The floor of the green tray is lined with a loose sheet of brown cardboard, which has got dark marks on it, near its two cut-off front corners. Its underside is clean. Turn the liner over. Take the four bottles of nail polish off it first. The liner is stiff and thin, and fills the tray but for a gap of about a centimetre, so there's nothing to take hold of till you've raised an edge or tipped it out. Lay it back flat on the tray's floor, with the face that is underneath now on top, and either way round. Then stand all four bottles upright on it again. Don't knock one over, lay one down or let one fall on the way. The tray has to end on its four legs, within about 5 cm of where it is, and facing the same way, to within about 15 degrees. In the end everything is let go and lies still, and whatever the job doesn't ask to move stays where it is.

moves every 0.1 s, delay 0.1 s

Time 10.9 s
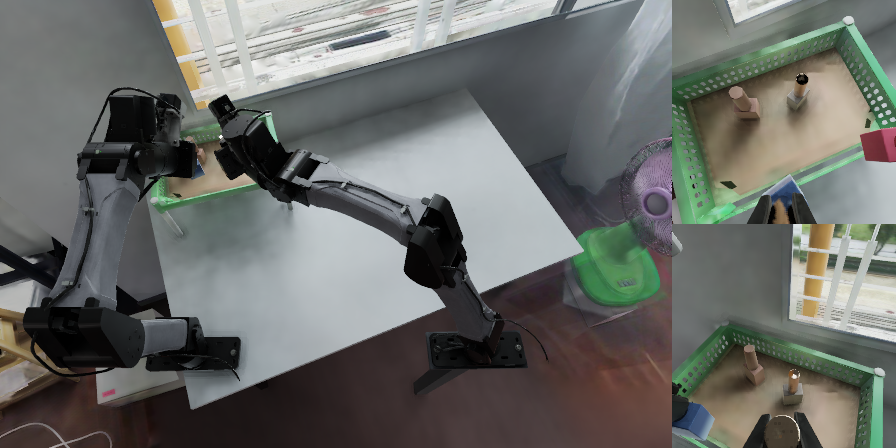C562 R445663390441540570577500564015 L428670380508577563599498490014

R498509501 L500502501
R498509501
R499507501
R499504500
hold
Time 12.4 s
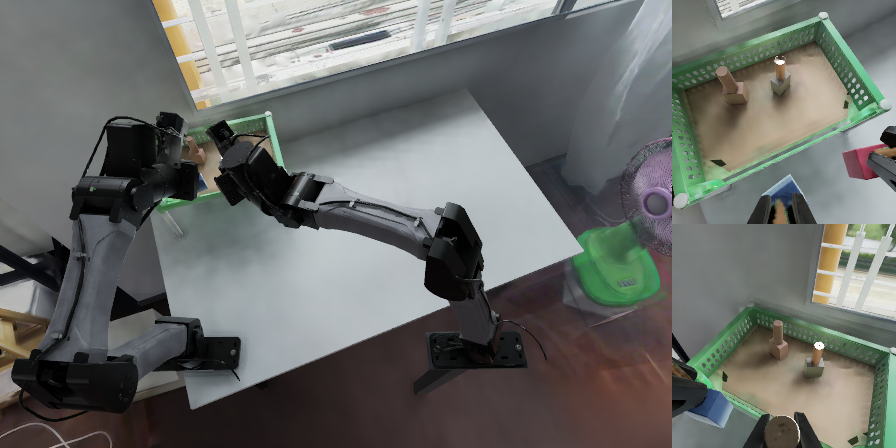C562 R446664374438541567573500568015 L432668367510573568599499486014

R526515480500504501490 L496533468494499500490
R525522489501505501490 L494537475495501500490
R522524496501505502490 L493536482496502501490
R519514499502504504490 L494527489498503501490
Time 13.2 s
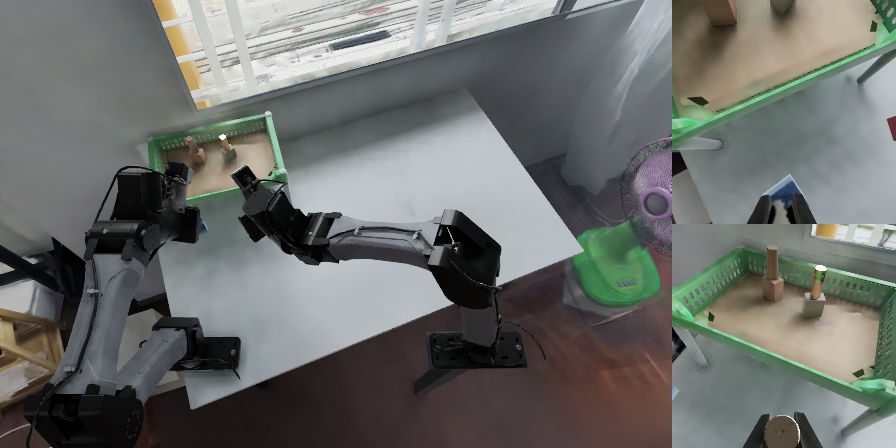C562 R454687367442546567575497566015 L429690355509580559599499486014

R516510502503502506490 L500519501506510499490
R519522502502502505490 L496527498505510499490
R520527503502502504490 L497530497504510499490
R517527505502502505490 L498528499505511499490
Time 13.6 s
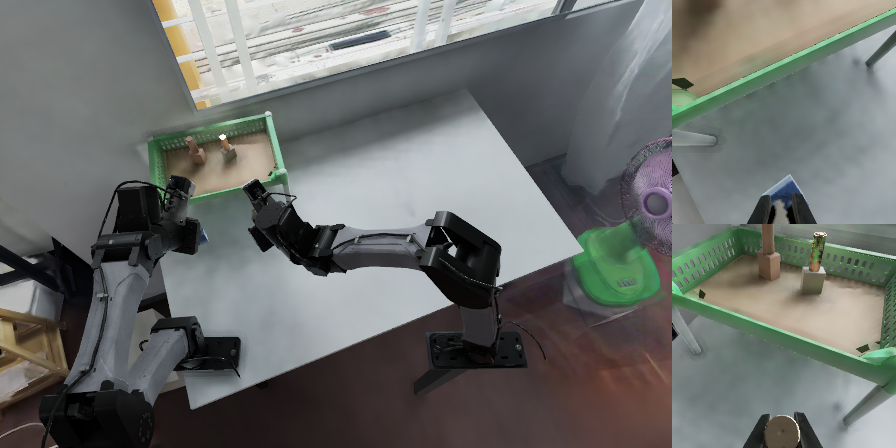C562 R457696366442545568575498566015 L426699353512580558598498482014

R516530505502502504490 L499528500506512499490
R513537505502501503490 L500528501507511499490
R512545504 L501528502507510499490
R511548503 L503527504507509499490
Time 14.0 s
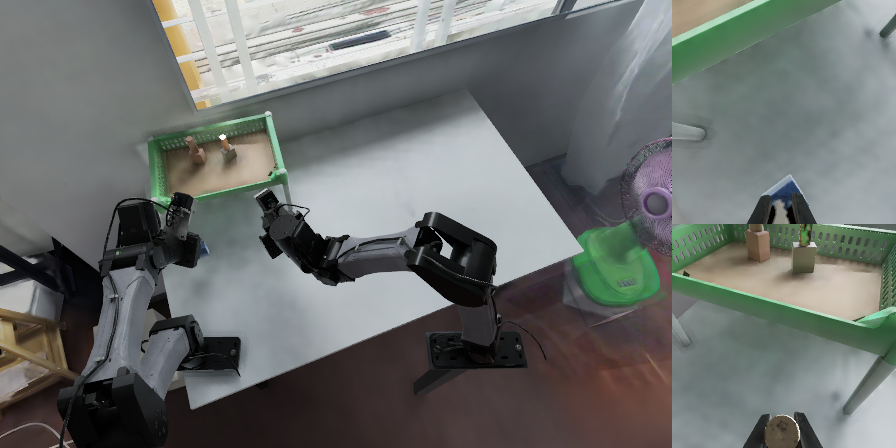C562 R461705366441542569576499565015 L424711351516581557597497477014

R509545502 L503527506507507499490
R508539501500500500490 L503524506506506499490
R507535501500500499490 L503520506505505499490
R507522501 L502512507505504499490
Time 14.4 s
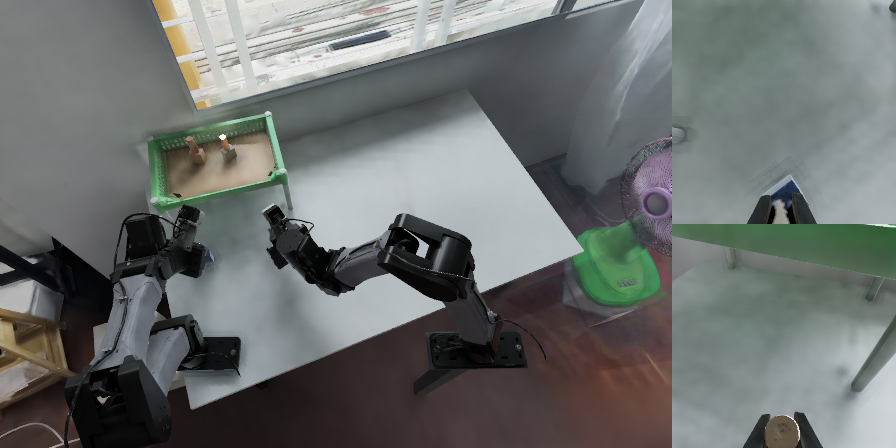C562 R462720367442542570576499564015 L424721350518580558596498473014

R507513501500500501490 L502506507505503499490
R509511500 L503503505505503499490
R510511500 L503503502503503498490
R510511500 L504504500502503498490
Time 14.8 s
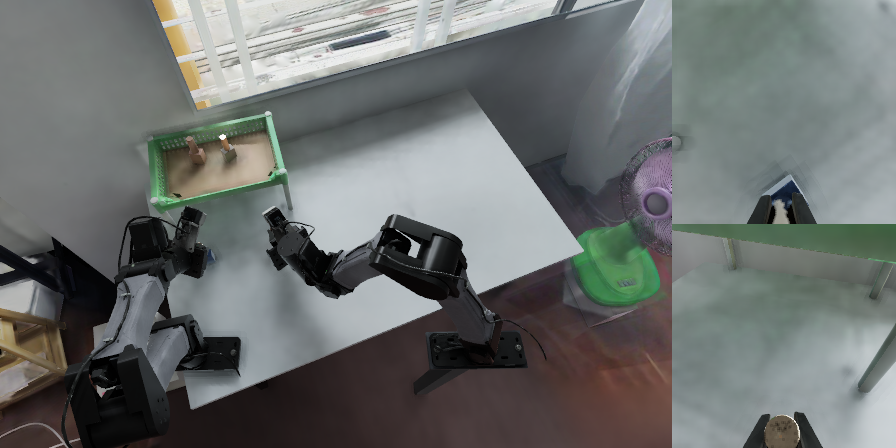C562 R461721367441540570577500564015 L424724352518578560596500472014

R510511499 L504504498501503498490
R509510499 L504503498501503498490
R508510499499499497490 L504504498500503498490
R507510499499499496528 L504505497500503497529
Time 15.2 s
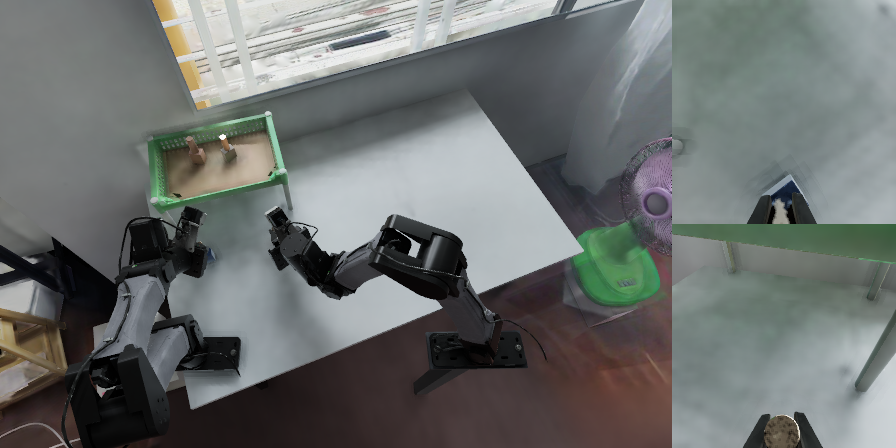C562 R462721367440538571577501564015 L424724353518577561596500472014

R506510498499500496528 L504503497500502498529
R504510498499500495522 L503503497500501498523
R500503498 L502501499
R498499499
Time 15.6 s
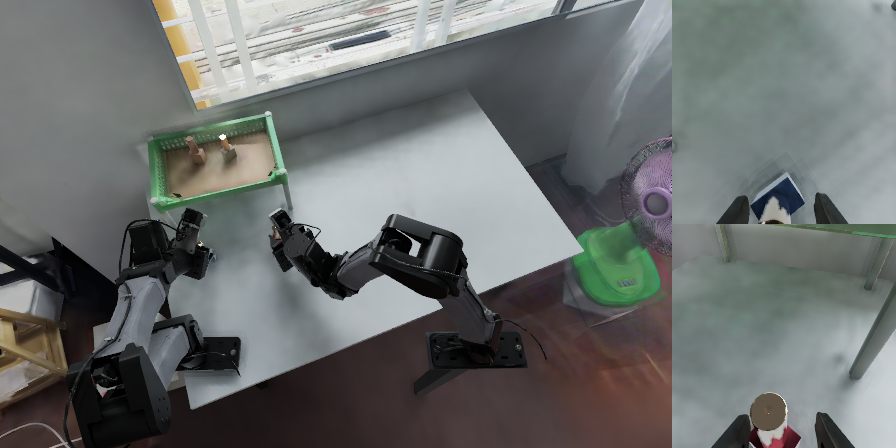C562 R464724367442541570577500564042 L425724352520577561595499470041

R497497499
R498473496502499503500 L496480498503499501500
R498449492503499507500 L491461496506497503500
R502433491503499508500 L493453494503498502500
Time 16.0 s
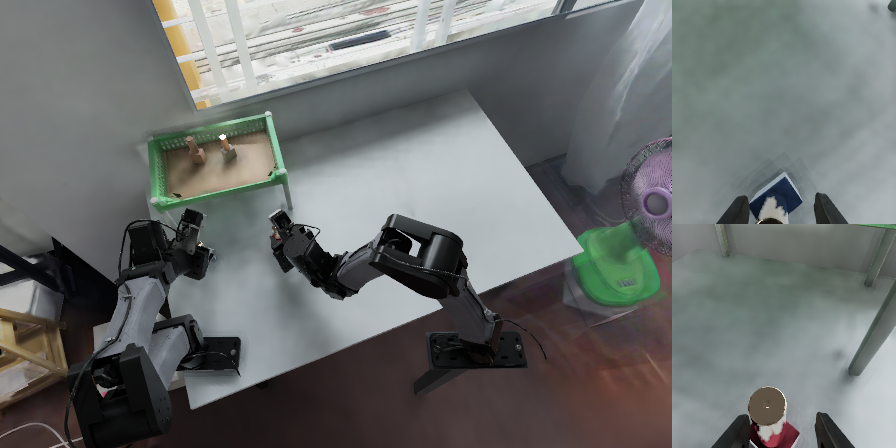C562 R465724367442542570577499564042 L424723352520576562595499470041

R503422490503500509500 L497451494499499500500
R503443500502501505500 L504461498493502498500
R503470510500502499500 L509469502490502496500
R498488521500503496500 L508472512491501497500
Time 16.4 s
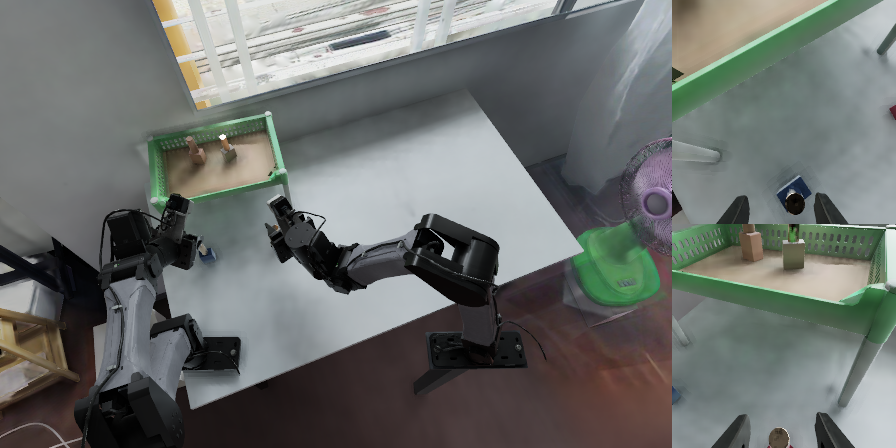C562 R465706366439536570576502565042 L422707354518573566596503471041

R492487527500503497500 L506471519493499498500
R484478529502502500500 L498469523495494499500
R480477525 L491467526496491500500
R478476520502498500500 L488467527497489500500
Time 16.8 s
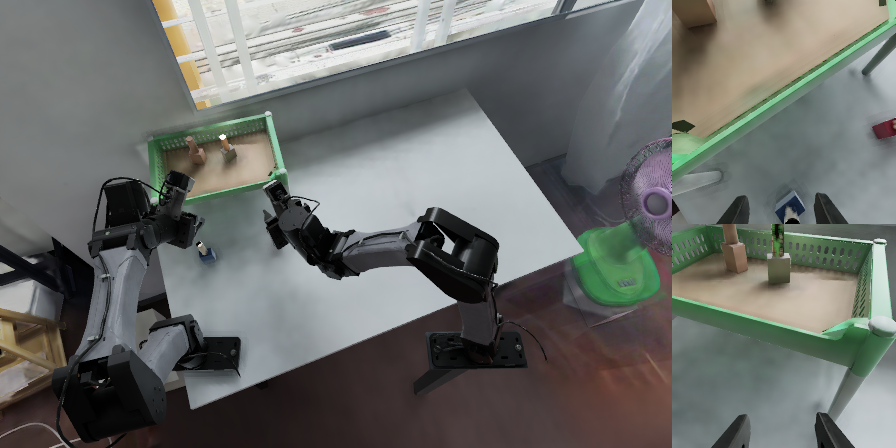C562 R463702373442538573578500562042 L424699361521575562595499469041

R478474519502497501500 L488466527497489500500
R478473520502497502500 L488467527497489500500
R478474520501497502500 L489467527496489501500
R478474522501498501500 L490468526496490501500
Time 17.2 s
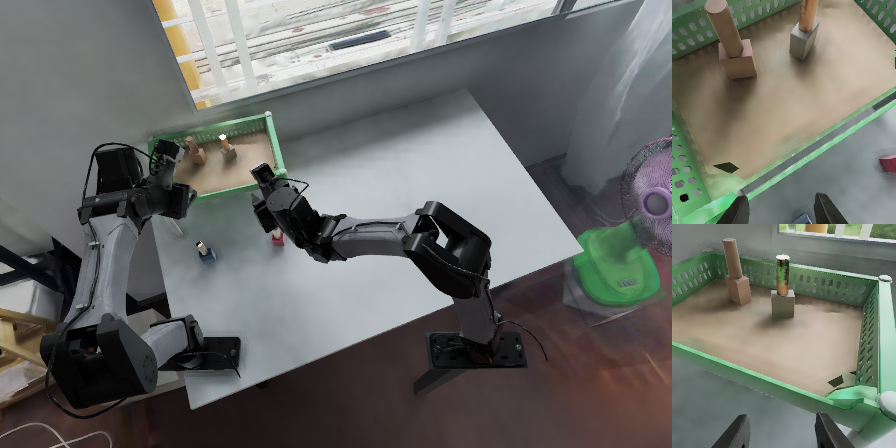C562 R457694380441536573578499563042 L421688372517575564597498476041

R479474523502498501500 L492468526496490501500
R478478526 L492470526496490500500
R478483528501499501500 L492473528496490500500
R484490520 L494483517496492501500
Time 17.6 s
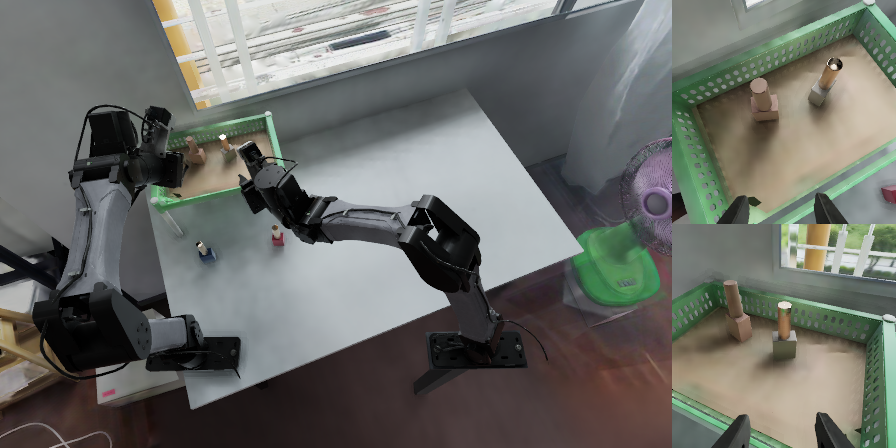C562 R450686389440533573577499563042 L419677385513575565598498482041

R485496518 L496495516496493501500
R485499516 L497503516495494501500
R482497518501498502500 L497504521496494501500
R485499518 L497506519497494501500
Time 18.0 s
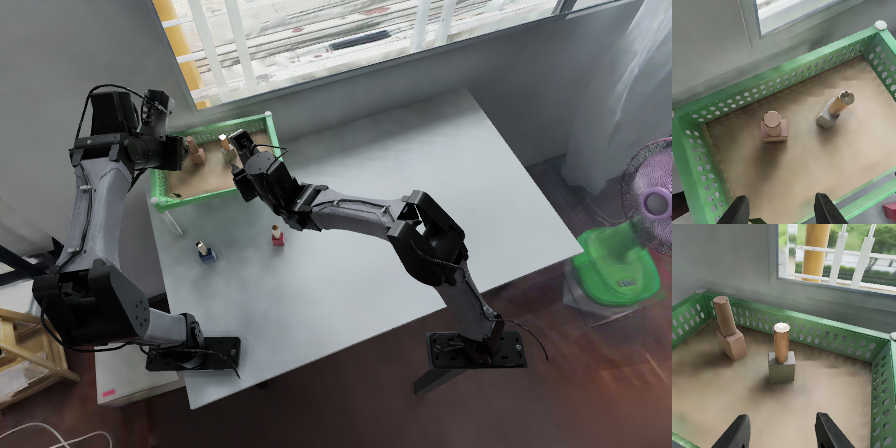C562 R446686394441534573577499563042 L418677390512576564599497485041

R488499515 L498505514499495502500
R489498512 L498502513501496502500
R490496509 L498500513502496502500
R491494508 L498502512502496502500
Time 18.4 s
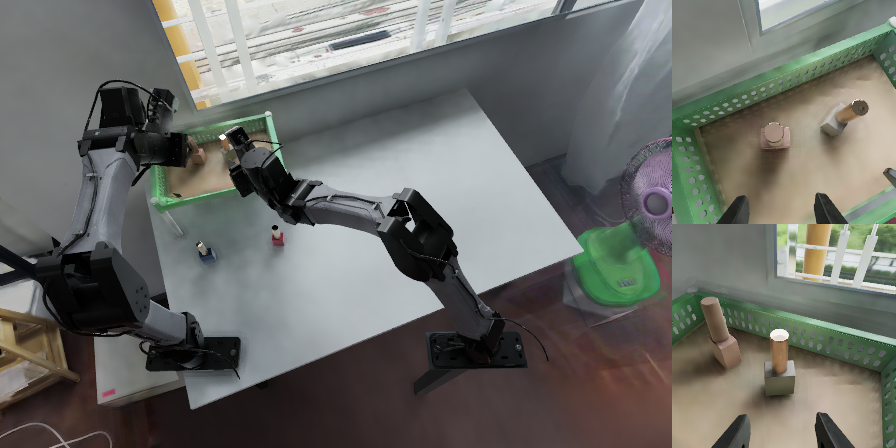C562 R444689398441534573577499564042 L418680394512578561599496486041

R491494508 L498504512501496502500
R492494509 L498506511501496502500
R492496510 L498509510500496502500
R494496508 L499508508500497502500
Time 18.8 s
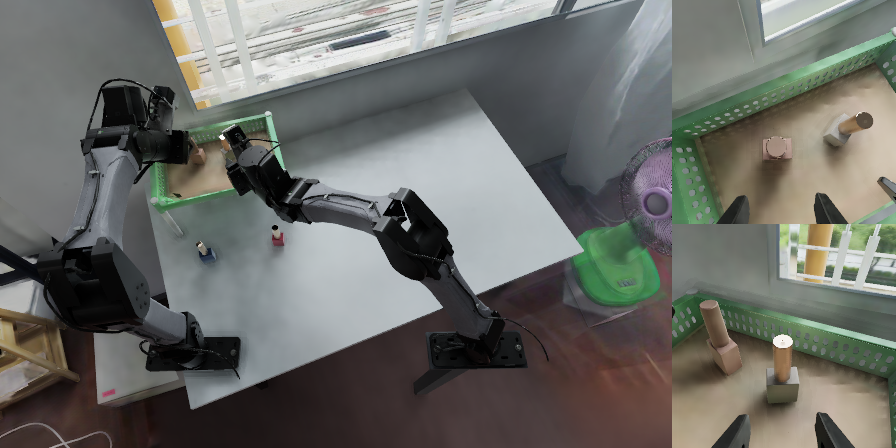C562 R442689399440534573577499564042 L418681396511577563599497487041

R495495506 L499506506499497502500
R496493504 L499504505499497502500
R496492504 L499503504499497502500
R496491504 L499502503499497502500
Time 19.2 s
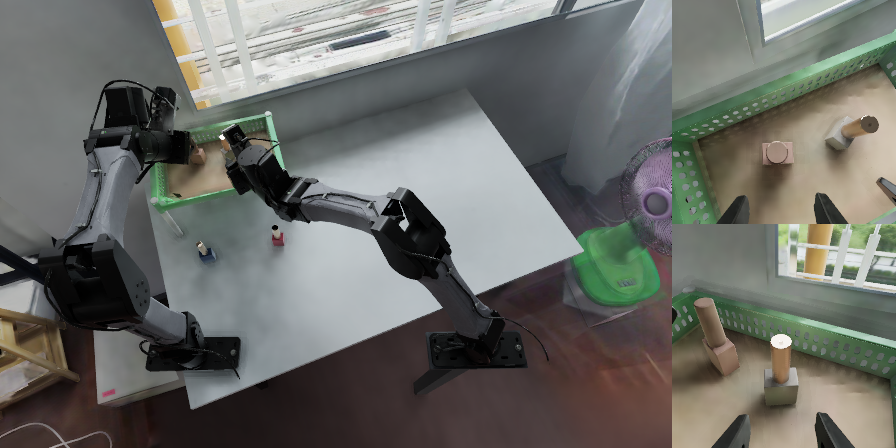C562 R442690400440534573577499564042 L419682397511577563599497487041

R496492504 L498502503500497502500
R497493503 L498501503500497502500
R498496502 L498500502
R499498501
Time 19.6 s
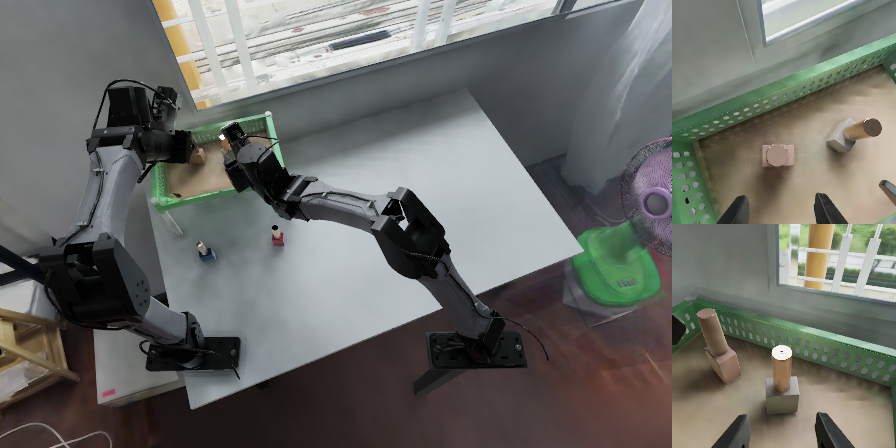C562 R441689401439533573577499564042 L419682398509577563599498488041

hold
hold
hold
hold
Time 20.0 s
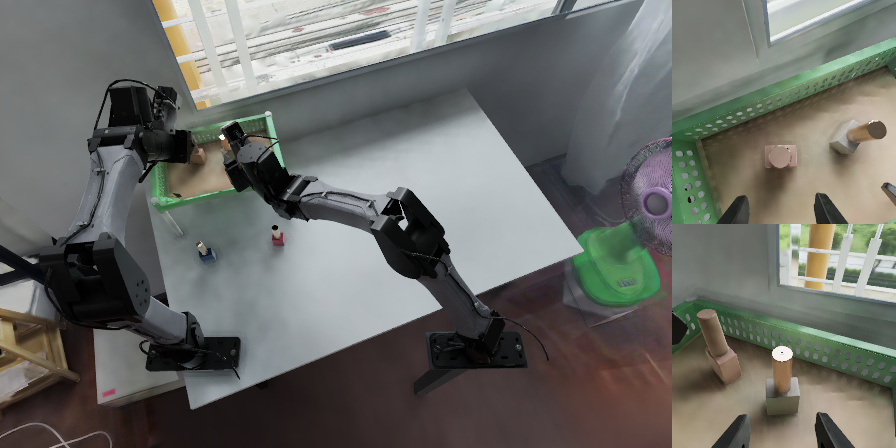C562 R441689401439533572577500564042 L418682398508577563599498490041

R494507507500501499500 L501508505
R488515514499501498500 L502516510499500499500
R486518517 L502521514
R489521516498501496500 L502523514
R492516513498500496500 L501518513
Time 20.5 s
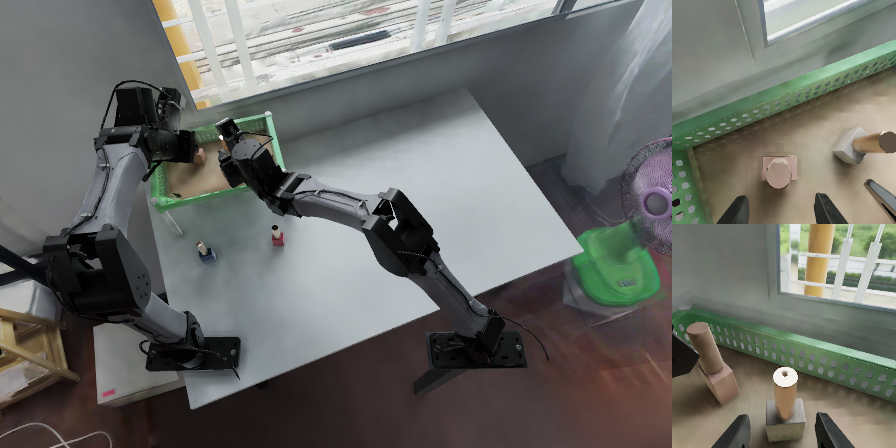C562 R436691405439531573577500564042 L419687401508578562599498489041

R492509511499500497500 L501512512
R493503507 L500508510
R494502505499499498500 L500507508
R496503503 L500506506
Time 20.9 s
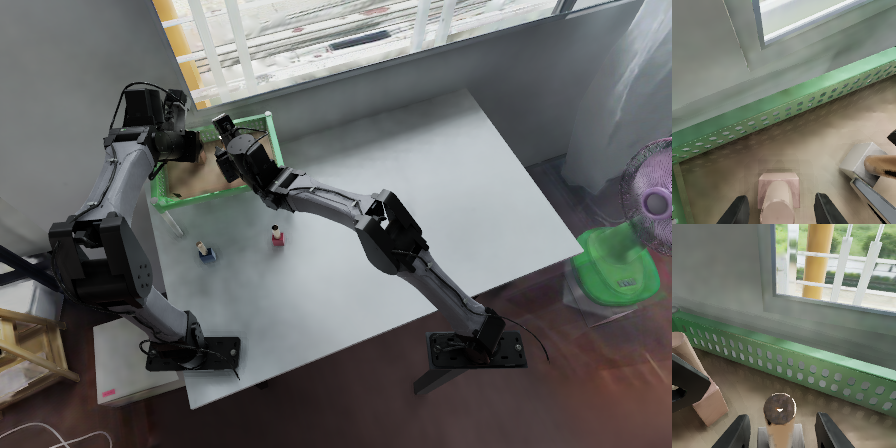C562 R434691410440530574577500563042 L419691404508578562599498490041

R498504502 L500505504
R500505501498500498500 L500504502
R500505499 L500502501
R500505499
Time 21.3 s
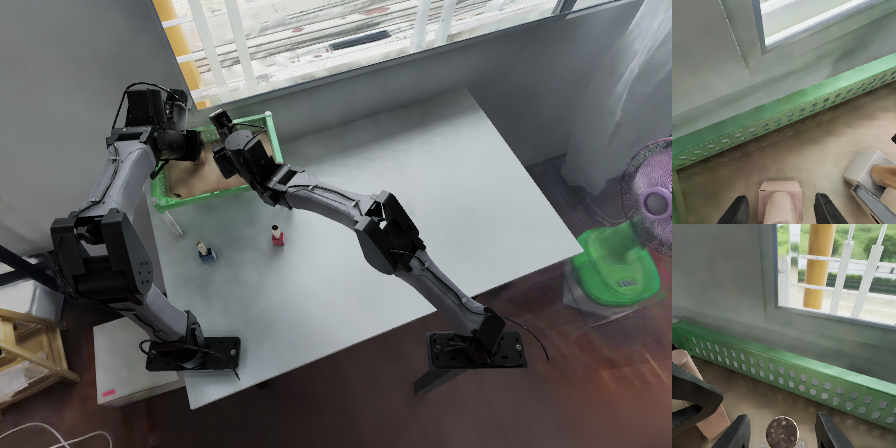C562 R432690411439530574577500564042 L419692406508578562599498490041

R500505499 L500502501
R500505499 L500502501
R500507499 L500502501
R500508499499500498491 L500501501501500500491
